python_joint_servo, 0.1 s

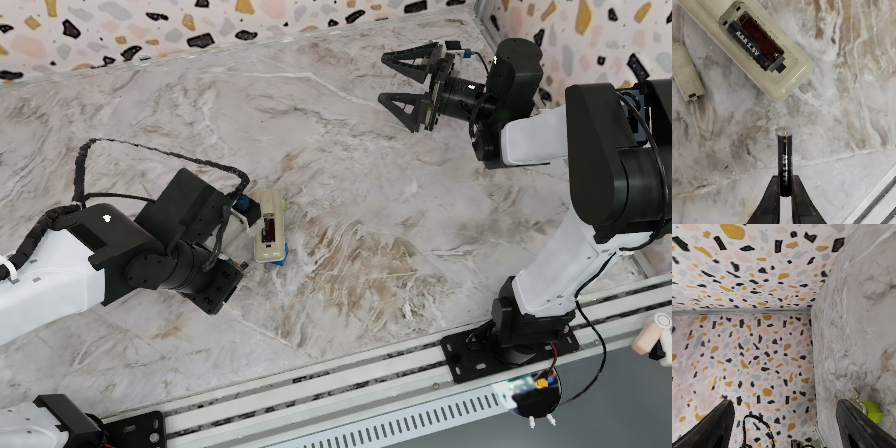R joints -9 94 36 54 -62 88, 387 -216 193, 60 80 -1, -2 -1 -100, 74. L joints -52 76 48 -42 1 0, 171 83 83, 21 -26 -94, -78 -62 0, 9. Camera -126 -4 698, 49 -12 -86, -25 -97 0
right.servo_j([-0.162, 1.632, 0.626, 0.943, -1.090, 1.533])
right.gripper.move(0.074)
left.servo_j([-0.905, 1.323, 0.832, -0.741, 0.013, -0.007])
left.gripper.move(0.009)

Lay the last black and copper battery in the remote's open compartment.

left.servo_j([-0.904, 1.495, 1.053, -0.878, 0.012, -0.195])
left.gripper.move(0.004)
